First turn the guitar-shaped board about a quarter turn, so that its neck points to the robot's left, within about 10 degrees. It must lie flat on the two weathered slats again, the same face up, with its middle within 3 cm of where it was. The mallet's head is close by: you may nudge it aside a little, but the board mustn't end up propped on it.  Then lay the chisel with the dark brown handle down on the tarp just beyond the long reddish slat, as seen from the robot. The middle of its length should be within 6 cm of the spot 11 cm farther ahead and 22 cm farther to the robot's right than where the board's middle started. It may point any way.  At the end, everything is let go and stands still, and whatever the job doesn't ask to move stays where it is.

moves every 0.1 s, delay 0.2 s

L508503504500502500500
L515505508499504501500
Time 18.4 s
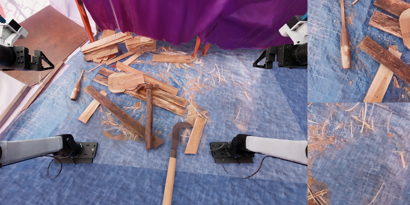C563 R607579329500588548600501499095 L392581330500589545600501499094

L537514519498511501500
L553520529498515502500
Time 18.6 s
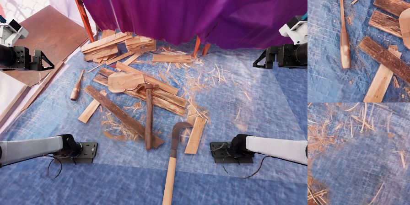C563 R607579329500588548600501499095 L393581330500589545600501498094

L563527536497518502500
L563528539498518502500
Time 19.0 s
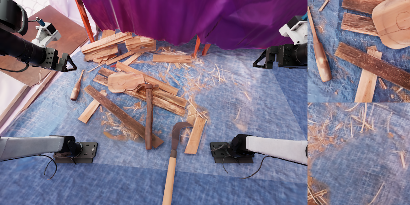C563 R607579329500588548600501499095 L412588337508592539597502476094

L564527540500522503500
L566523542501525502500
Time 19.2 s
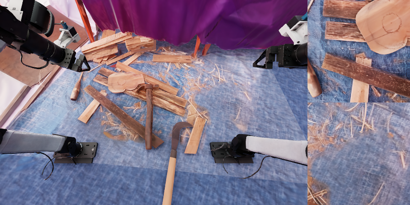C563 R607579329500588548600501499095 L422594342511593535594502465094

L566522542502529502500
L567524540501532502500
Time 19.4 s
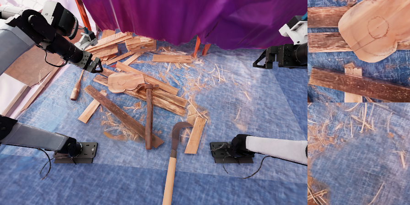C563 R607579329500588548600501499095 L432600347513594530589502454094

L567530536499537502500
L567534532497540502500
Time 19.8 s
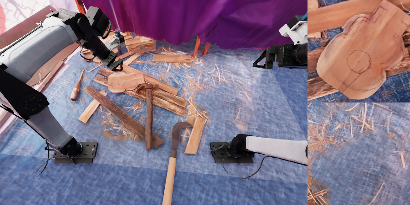C563 R607579329500588548600501499095 L453611361517595524570505429094

L542540507492542503500
L533540499492537503500
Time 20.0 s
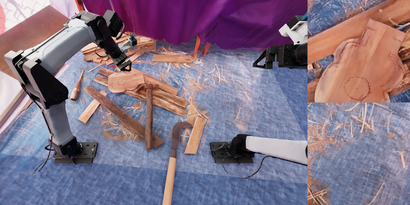C563 R607579329500588548600501499095 L463617367520596519554505416094

L519532489492526503500
L511522486493517502500
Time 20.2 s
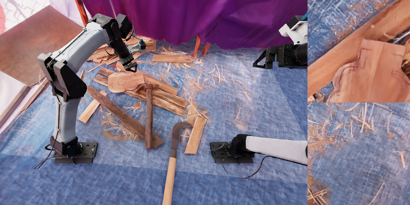C563 R607579329500588548600501499095 L470624371522597514537505407094

L505510486494510500500
L504503490496506499500
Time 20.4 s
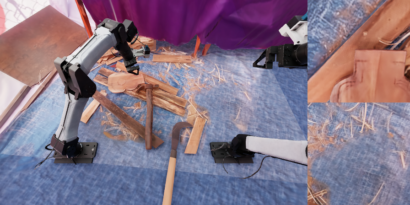C563 R607579329500588548600501499095 L473629371521597509525503403094

L504503492496504499500
L504503492496503499500
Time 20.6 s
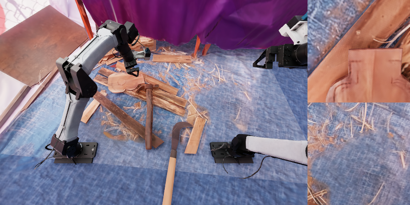C563 R607579329500588548600501499095 L473630370520598507522502402094

L504503492496503499500
L504505492496503499500
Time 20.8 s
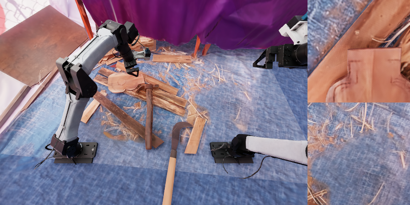C563 R607579329500588548600501499095 L473630370521598507521502402094

L503505493497502499500
L503503495498502499500
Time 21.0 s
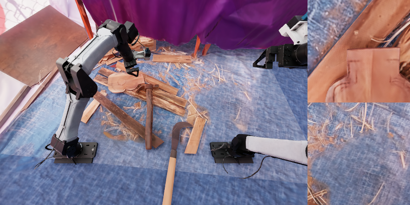C563 R607579329500588548600501499095 L473630370521598506520502402094

L502503497
hold
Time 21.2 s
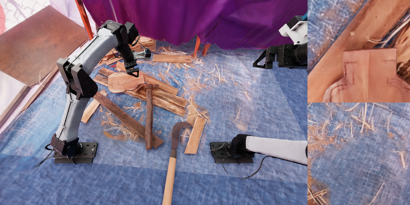C563 R607579329500588548600501499095 L473631369521598504519500402094

hold
hold
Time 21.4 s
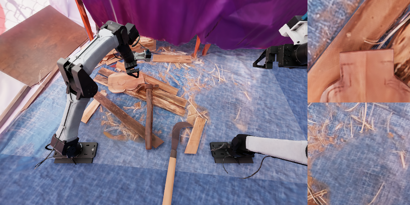C563 R607579329500588548600501499095 L474631368522598503518499402094

hold
L502502500501499499500
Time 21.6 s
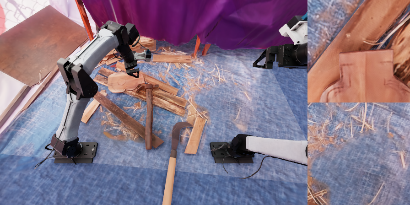C563 R607579329500588548600501499095 L474631368522598503518499402094

L505504500
L512511501505498497500
L521508504510497494500
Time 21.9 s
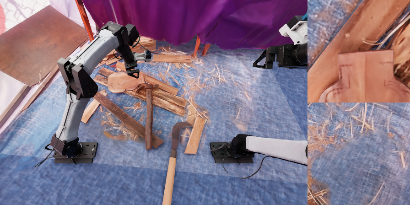C563 R607579329500588548600501499095 L474634368521598501518497402094

L521513505510497494500
L522509512511496494500
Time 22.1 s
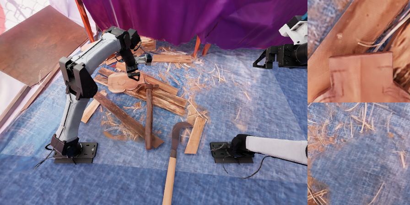C563 R607579329500588548600501499095 L474639366520598499517495402094

L515504517509496495500
L508504513505496497500
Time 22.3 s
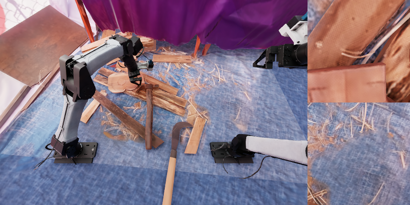C563 R607579329500588548600501499095 L477645363520598499517496401094

L503505509503497499500
L501510505501497500500
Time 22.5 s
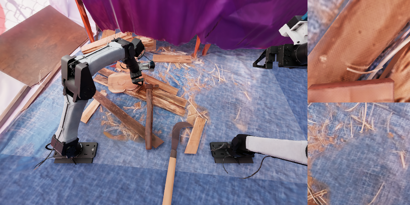C563 R607579329500588548600501499095 L479646365522597503517499402094

L499513503499497501500
L498515501498497502500
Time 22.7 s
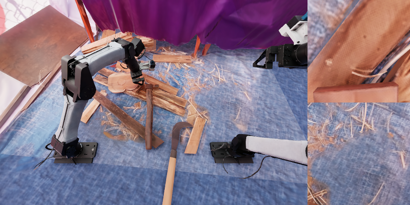C563 R607579329500588548600501499095 L480646366523597504517500402094

L499513502499497502500
L499508502500497501500
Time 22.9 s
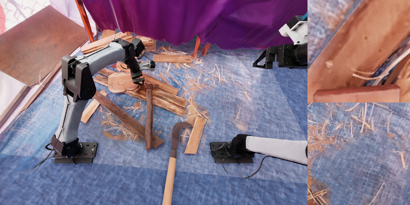C563 R607579329500588548600501499095 L480648366523597504518500402094

L499503503
L499503502
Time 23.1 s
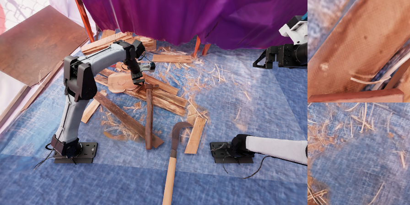C563 R607579329500588548600501499095 L479649366522597503518499402094

L499503502
L499503502
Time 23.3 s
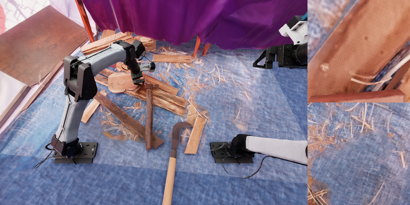C563 R607579329500588548600501499095 L479650366522597503518499402094

L499503502
L498503502
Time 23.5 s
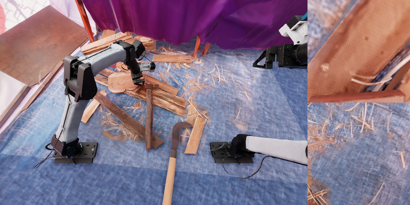C563 R607579329500588548600501499095 L480650366522597503518499402094

L498503502
L498503501
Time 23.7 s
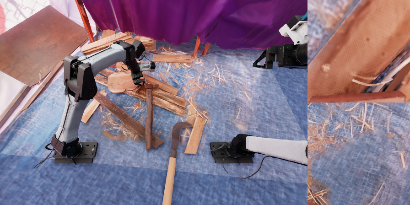C563 R607579329500588548600501499095 L480650366523597503519499402094

L498503501
L498503501500500501460
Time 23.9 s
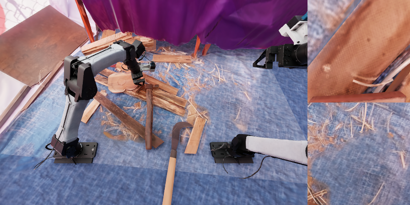C563 R607579329500588548600501499095 L480650366523597503520499402094

L498502501500500501460
L497502499499500501460
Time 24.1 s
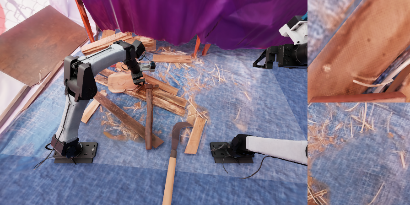C563 R607579329500588548600501499095 L480650366523597504520499402086

L497502499499500501460
L497502499499500501460
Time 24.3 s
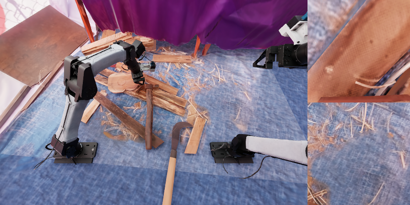C563 R607579329500588548600501499095 L480650367523597504520500402077

L499494499500500500490
L500487499501501499490
